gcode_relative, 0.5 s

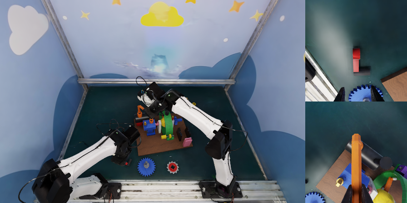R 347 67 211, 34 37 -87, 74 -67 0, 13. L 136 200 83, 3 6 -100, 93 -37 1, 36. Camera -132 60 879, 64 -2 -77, -1 -100 2

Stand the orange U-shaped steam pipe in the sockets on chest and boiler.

T1 G91 G1 X0.3 Y0.4 Z-1.7 A0.0 B0.0 C0.0 S0.0
T2 G91 G1 X-0.2 Y0.2 Z-0.5 A0.1 B0.1 C0.0 S36.8
